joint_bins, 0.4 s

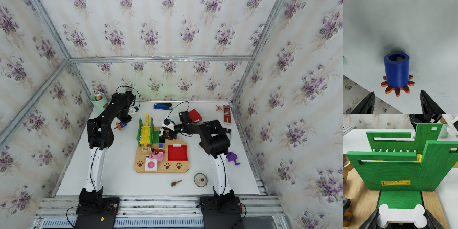R joints 20 127 75 3 -60 -45, 402 -3 71, 1 92 -38, 100 -1 1, 56. L joints -11 144 135 -81 -21 34, 489 275 80, 7 36 -93, -69 -66 -30, 61. Camera -127 -60 887, 64 -1 -77, -1 -100 0

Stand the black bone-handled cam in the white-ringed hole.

128 133 128 129 127 128 43 128 128 128 128 128 128 180
